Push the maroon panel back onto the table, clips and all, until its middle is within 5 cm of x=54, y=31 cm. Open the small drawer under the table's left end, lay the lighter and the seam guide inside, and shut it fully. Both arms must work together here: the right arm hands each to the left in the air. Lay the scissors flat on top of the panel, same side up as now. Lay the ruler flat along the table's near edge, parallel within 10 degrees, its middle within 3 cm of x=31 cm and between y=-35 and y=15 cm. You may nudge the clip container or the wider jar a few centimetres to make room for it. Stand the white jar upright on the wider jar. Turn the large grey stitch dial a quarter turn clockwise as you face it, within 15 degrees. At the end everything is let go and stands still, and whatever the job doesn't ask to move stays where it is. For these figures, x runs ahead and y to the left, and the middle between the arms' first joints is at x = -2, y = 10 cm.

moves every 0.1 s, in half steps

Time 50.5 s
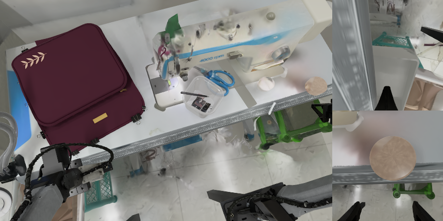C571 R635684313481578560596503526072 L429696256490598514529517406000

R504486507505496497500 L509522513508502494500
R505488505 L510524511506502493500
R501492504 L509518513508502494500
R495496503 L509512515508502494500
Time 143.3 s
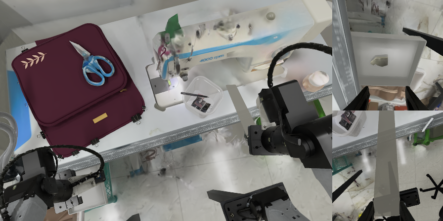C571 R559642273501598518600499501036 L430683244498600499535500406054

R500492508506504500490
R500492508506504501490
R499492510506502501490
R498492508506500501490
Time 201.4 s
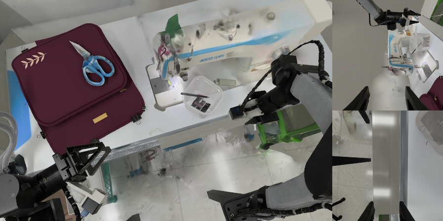C571 R565680301466593488472502596036 L465630269584501555499600500054

R490508539499498512490
R492504541502498509490
R493500544504500507490
R490500539502500507490
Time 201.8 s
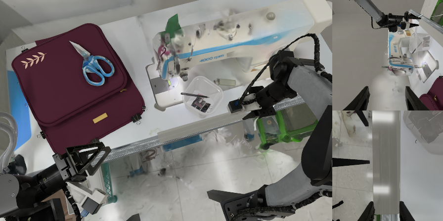C571 R564681306464592487472502596036 L465630269584501555499600500054

R489498536503500505490
R489498534
R488498530
R491498529
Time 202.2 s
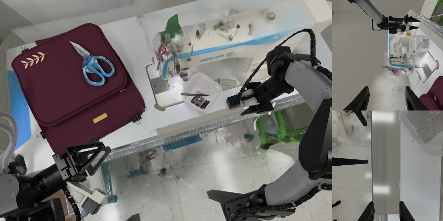C571 R563682310463592488471501596036 L465630269584501555499600500054

R491498527
R491498529
R492498525
R493496519
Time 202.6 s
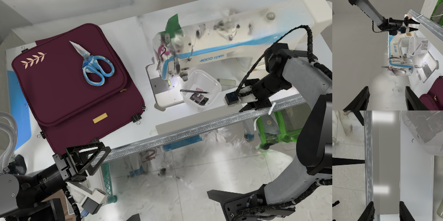C571 R563682312464592488471501596036 L465630269584501555499600500054

R495496511
R496496509
R496496509
R496496509
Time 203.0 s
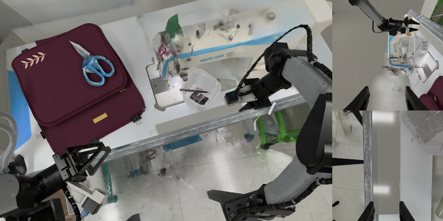C571 R562682313463592488471501596036 L465630269584501555499600500054

R496496507
R497496503
hold
hold
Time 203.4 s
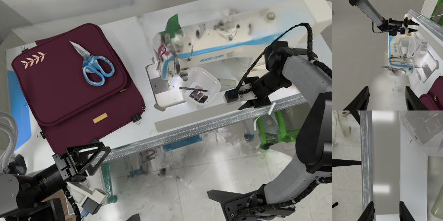C571 R562682314462592489472500596036 L465630269584501555499600500054

hold
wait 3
R500508498
R500514500
R500514498
